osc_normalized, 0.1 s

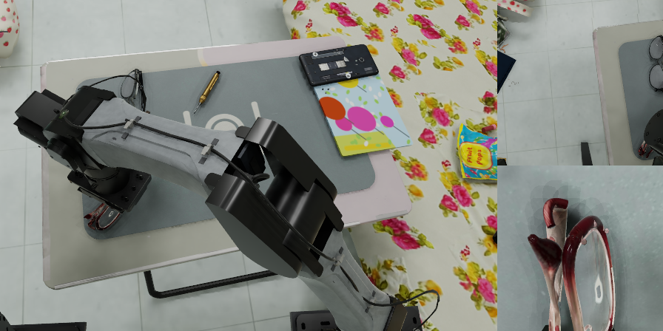R 229 115 15, -1 -1 -100, -50 -87 1, 30. L 277 307 305, 48 -1 -88, 3 -100 3, 92. Camera -9 0 714, 38 -13 -92, -5 -99 12

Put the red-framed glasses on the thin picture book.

[0.009, 0.013, 0.035, 0.021, -0.011, -0.001, 0.47, 0.000, 0.000, 0.000, 0.000, 0.000, 0.000, -1.00]
